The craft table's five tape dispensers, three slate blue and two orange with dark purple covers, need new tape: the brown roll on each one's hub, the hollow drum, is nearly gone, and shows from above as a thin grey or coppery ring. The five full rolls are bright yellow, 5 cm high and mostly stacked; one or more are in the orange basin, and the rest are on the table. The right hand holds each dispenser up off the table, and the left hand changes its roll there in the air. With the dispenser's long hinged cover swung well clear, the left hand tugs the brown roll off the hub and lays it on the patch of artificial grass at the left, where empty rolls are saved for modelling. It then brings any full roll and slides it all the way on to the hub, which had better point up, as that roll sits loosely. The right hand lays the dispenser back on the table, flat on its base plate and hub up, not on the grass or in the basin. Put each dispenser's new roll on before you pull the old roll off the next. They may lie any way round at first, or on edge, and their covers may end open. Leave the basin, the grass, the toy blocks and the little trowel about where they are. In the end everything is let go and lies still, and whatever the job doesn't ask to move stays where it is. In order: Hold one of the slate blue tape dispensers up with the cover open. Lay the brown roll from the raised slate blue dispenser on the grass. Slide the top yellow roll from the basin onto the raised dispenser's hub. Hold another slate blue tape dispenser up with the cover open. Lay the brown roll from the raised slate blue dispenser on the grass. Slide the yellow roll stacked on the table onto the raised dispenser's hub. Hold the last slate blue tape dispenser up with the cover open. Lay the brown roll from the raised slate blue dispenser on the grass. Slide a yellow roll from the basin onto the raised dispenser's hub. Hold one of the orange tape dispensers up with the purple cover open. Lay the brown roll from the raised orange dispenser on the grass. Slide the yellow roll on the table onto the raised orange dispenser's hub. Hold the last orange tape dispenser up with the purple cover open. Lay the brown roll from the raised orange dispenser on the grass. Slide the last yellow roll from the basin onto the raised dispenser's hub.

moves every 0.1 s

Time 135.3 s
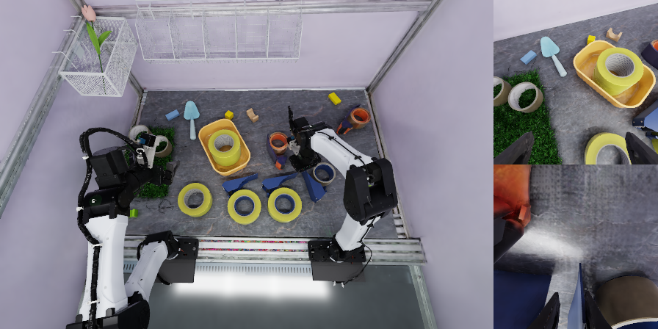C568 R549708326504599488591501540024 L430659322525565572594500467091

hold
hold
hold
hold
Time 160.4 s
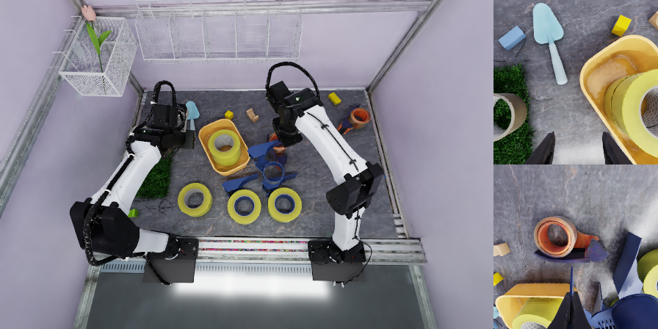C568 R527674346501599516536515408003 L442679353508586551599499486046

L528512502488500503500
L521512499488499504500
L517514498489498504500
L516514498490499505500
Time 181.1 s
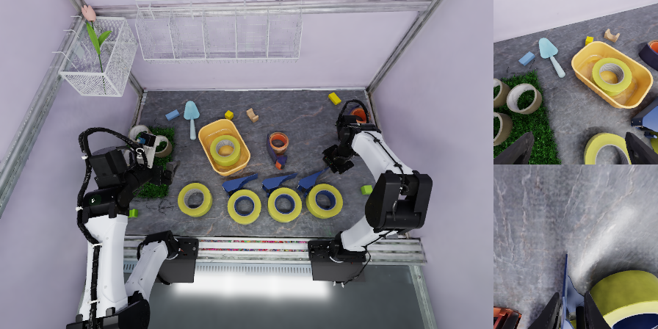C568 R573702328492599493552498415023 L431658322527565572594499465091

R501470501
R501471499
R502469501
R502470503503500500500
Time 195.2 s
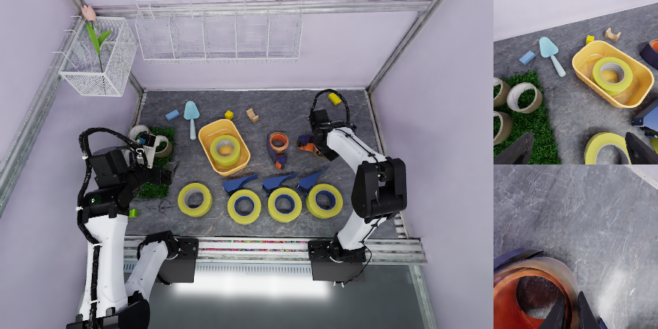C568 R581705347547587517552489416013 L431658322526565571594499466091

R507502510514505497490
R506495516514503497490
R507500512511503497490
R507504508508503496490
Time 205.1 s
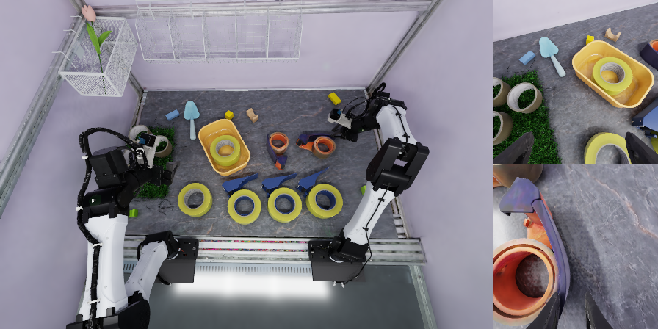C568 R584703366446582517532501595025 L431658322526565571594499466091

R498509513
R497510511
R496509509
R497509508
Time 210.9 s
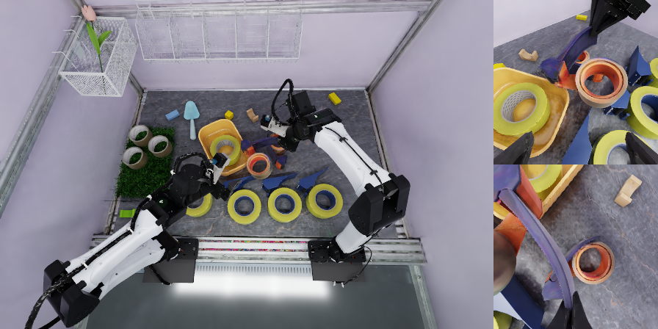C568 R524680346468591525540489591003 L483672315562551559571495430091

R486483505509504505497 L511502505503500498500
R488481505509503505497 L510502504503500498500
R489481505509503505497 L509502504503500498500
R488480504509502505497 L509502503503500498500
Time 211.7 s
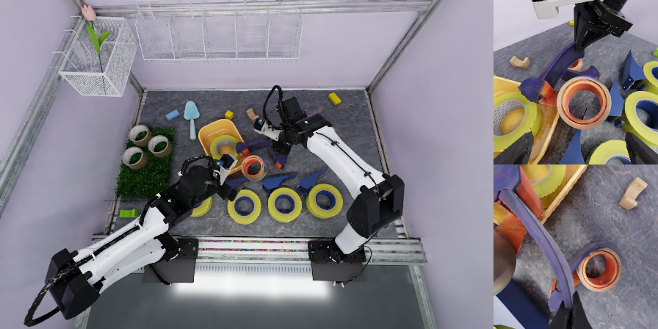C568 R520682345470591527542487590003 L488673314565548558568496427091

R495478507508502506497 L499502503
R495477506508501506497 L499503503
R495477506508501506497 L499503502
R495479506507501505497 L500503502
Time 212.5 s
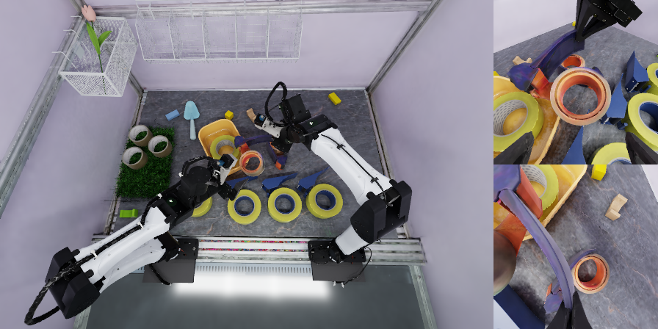C568 R519676347467588535544482588003 L488673315564547560570496429091

R499502499
R499502499
R499502499
hold
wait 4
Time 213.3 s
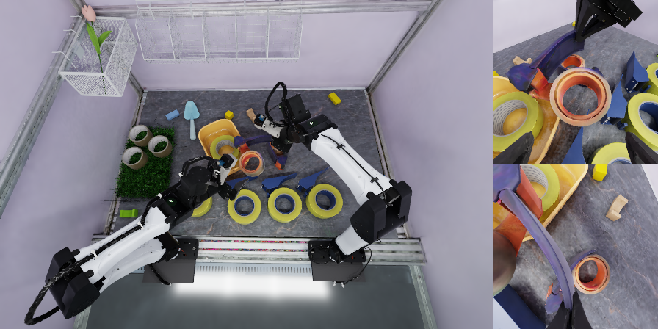C568 R519676347466587535544482588003 L488673315564547560570496429091

L507505506
L513511512
L518514517499501500500
L521510519
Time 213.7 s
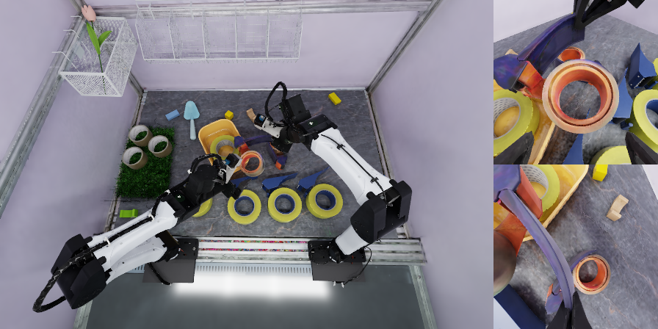C568 R519676347466588534543482588003 L491681318563552558570496428091

L516497515502500497500
L518490516504500495500
L518485518505500494500
L519488519505500495500
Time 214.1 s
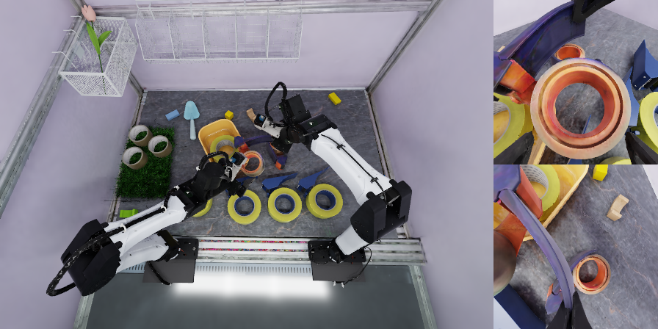C568 R519676347466588534543482588003 L495684320563553557569495428091

L515488515504500496500
L513487513504500496500
L512486513504500496500
L513488513503500496500
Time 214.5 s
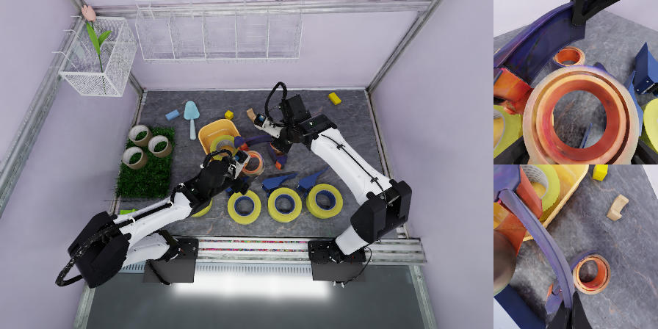C568 R519676347466588534543482588003 L497685323563552557569495428091

L512490513503499497500
L512490512503500497500
L512490512503500497500
L510489512503499497500
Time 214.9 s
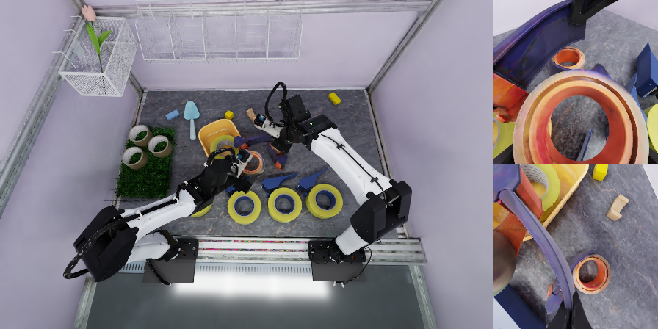C568 R519676347466588534543482588003 L499687324564552557569495428091

L509488510503500497500
L507487508503500497500
L506487507503500497500
L506488507502500498500
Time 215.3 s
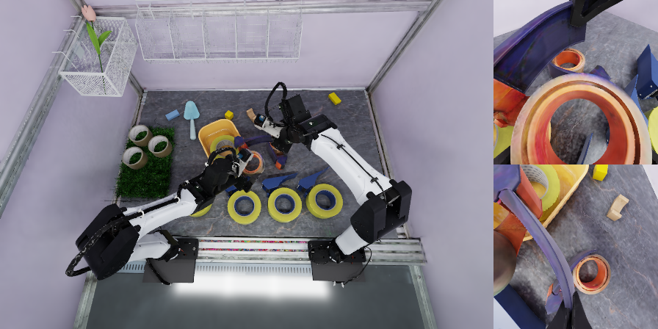C568 R519676347466588534543482588003 L500686325564551558569495428091

L506488507502500498500
L505490506
L502496503
hold
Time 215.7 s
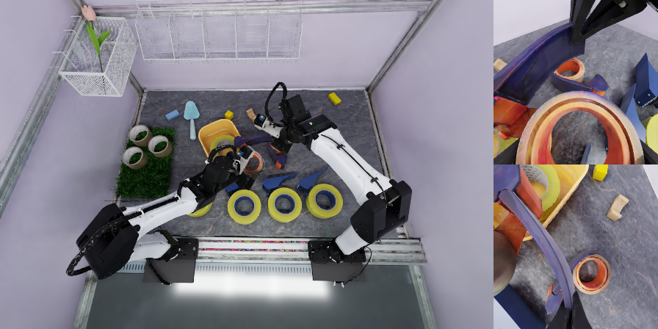C568 R519676347466588534543482588003 L502683326565549559569495428091

hold
hold
hold
hold
L499500500500499500460
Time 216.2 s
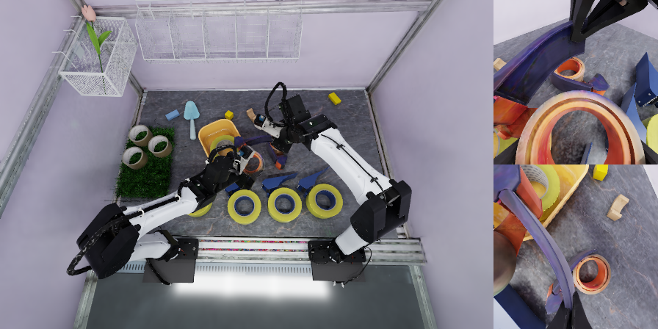C568 R519677347466588534544482588003 L502684326565549558569495428088

L500500500500500500460
L499500500500499500460
L499500500500499500460
L499500500500500500460
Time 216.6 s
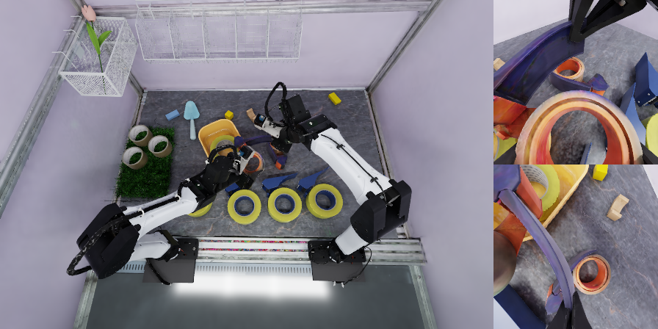C568 R519677347466588534544482588003 L502684326565549558569494428086

L501496500
L502492501
L501480499
L500469499
L499458497
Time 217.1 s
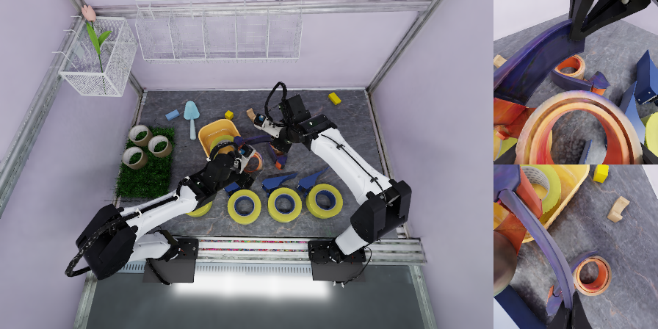C568 R518676346464587534543483589003 L501683326562553557570495429086

L499447497503500497490
R504501501500502497497 L501438498505500495490
R506502502501502496497 L502432499507501494490
R503501500 L500458495503501497490
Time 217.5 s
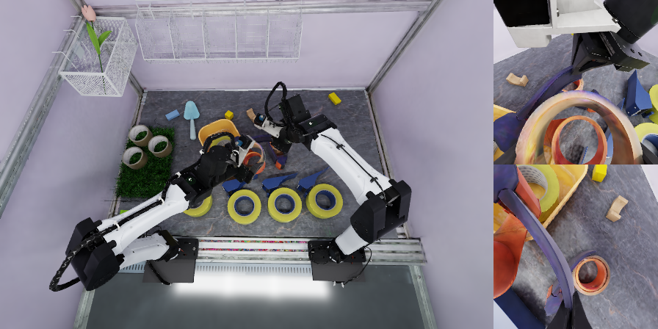C568 R519676347466587535544482588003 L502665327565547560570495429086

L497486493
L496504493497501503490
R499499499 L497504494
R498499499 L499500495
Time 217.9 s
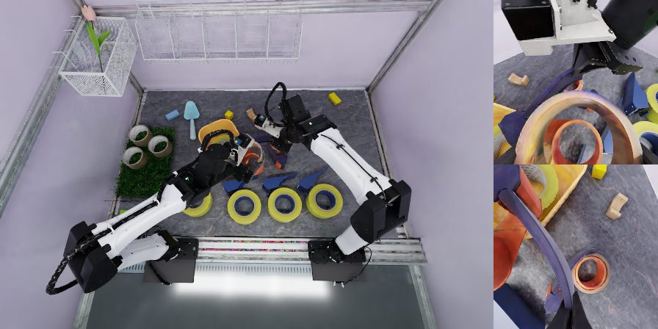C568 R519677347467588535544482588003 L501664326564550559570495429086

R498499499 L500498496
R498499500 L500496497
R498499500 L500496498
L500495498
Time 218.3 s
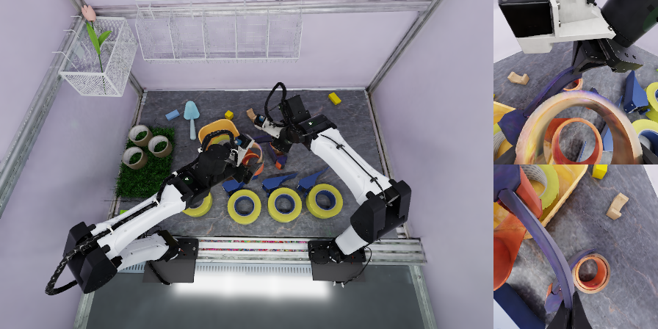C568 R519677347467588534544482588003 L501664326564550559570495429086

L501496499
L501498499
hold
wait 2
L485503499500497500490
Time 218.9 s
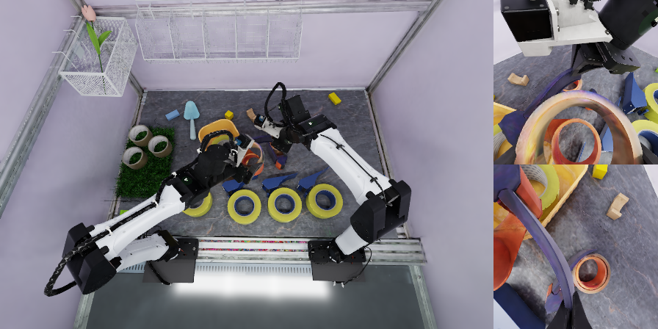C568 R519677347467588534544482588003 L501664325564549559570495428086

L471506498499494500490
L458511496498491501490
L464515498497492502490
L464521498495492503490
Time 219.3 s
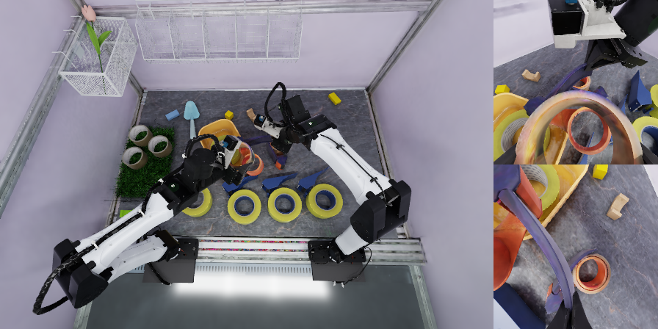C568 R519677347467588534543482588003 L491662324561547563574495433086

L461524497495491504490
L452526496494489504490
L463520496495492503490
L464520496495492503490
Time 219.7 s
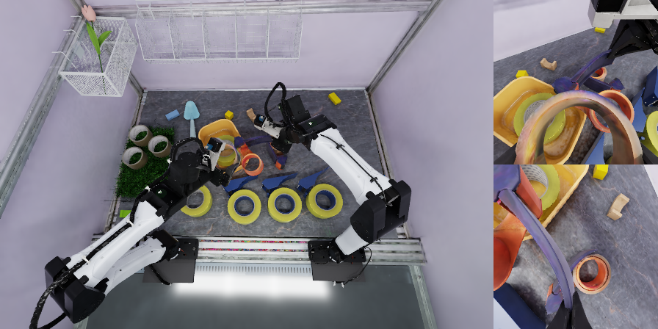C568 R519677346466588534543482588003 L479664324554549569580495440086

L463522496494492503490
L455526494493491504490
L466523494494494503490
L467523493494495503490
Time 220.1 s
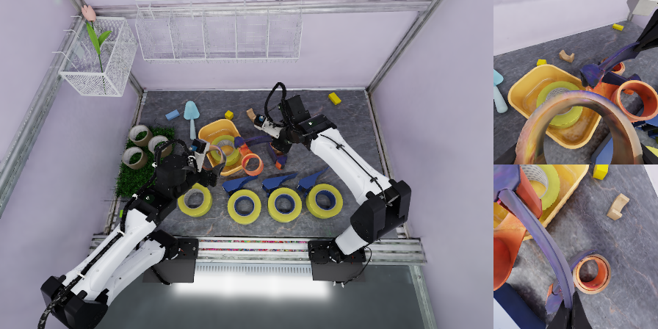C568 R519677346466588534543482588003 L467667325546551573586494449086

L466525492494495503490
L457526492494493504490
L469522492494496503490
L470522492494496503490
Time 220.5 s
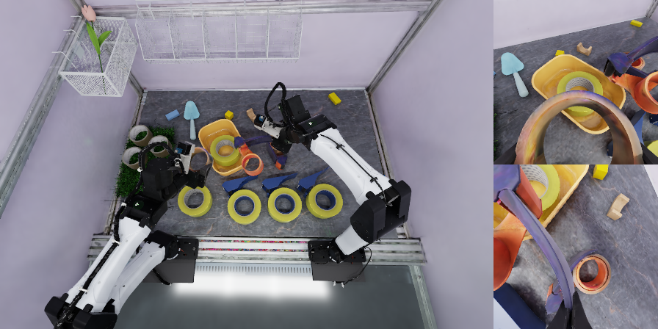C568 R519677346466588534543482588003 L455669324539552576590495458086

L468524491493496503490
L459526491493494503490
L471523491494496502490
L473523490494498502490
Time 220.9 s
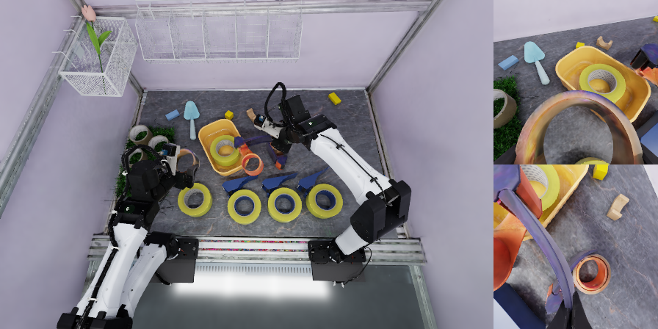C568 R519677347466588534543482588003 L443672324530555578594496467086

L471524490494497501490
L461524491494495501490
L474522492494497501490
L476521491494499501490
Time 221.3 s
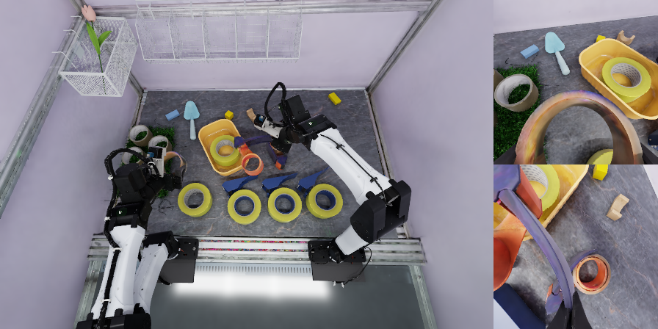C568 R519677347466588534543482588003 L431675323521557580597497476086

L474522491494499500490
L463524491494495500490
L476522492494498499490
L479523492494499499490
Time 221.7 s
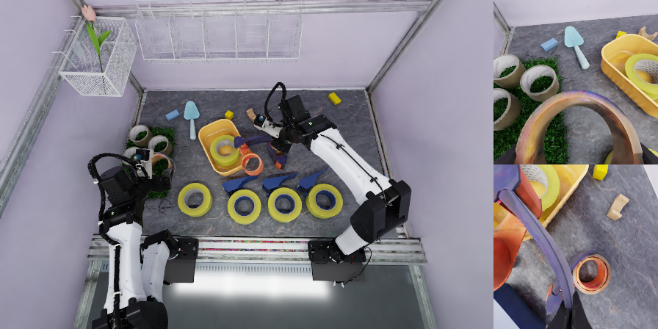C568 R519677347466588534543482588003 L419677322513558580599499484086

L475523492494499499490
L464523491495495499490
L475520493495498498490
L477517494497499499490
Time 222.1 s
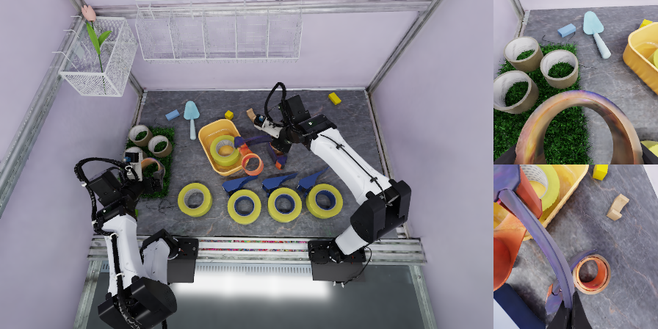C568 R519677347466588534543482588003 L408682320507563578600499493086

L474514495498498499490
L464514495498495500490
L473510498
L472506500501498501490
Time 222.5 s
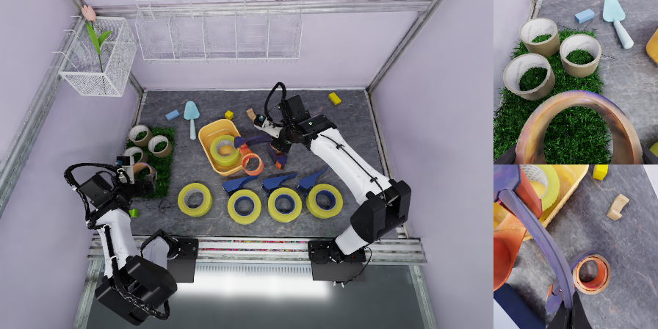C568 R519677347466588534543482588003 L398687318501566575600498500086

L468503502502497502490
L458505501501495502490
L470503501501497501490
L470506501501497501490
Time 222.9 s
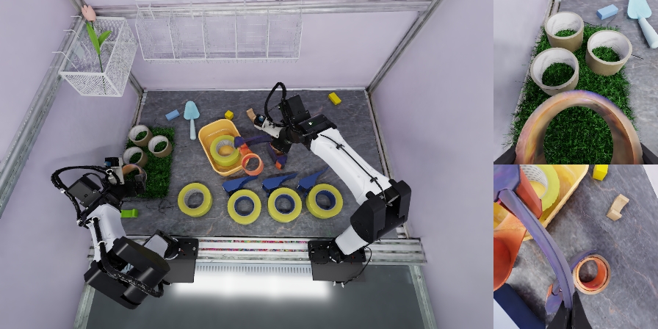C568 R519677347466588534543482588003 L386689318495567574600500507086

L468510500502496502490
L461516499501494501490
L471526500501496501490
L483533502
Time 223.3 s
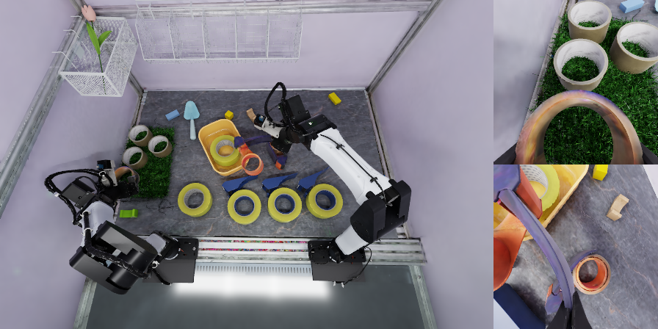C568 R519677347466588534543482588003 L377695318490568573599500514086

L492540503502501502490
L499536499
L500530498
L498522500
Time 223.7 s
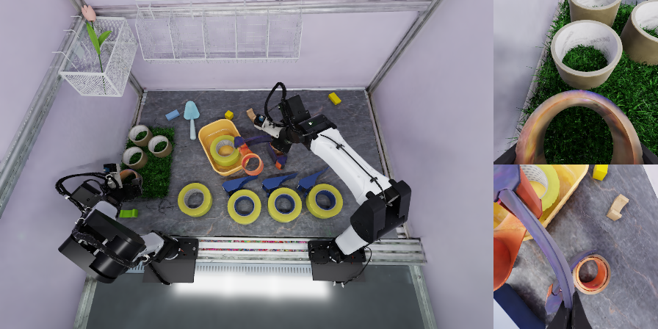C568 R519677347466588534543482588003 L375704319489567573599501514086

L499518499
L503516497
L504511496
L505510496
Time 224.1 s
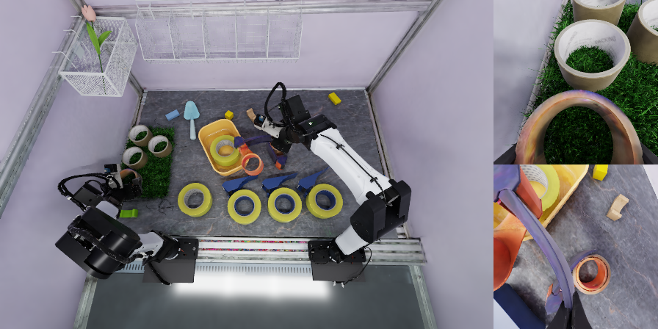C568 R519677347466588534543482588003 L374705320487566574599504514086

L506512495499500497490
L507512494499500496490
L506511495499500496514
L504506497500501497506
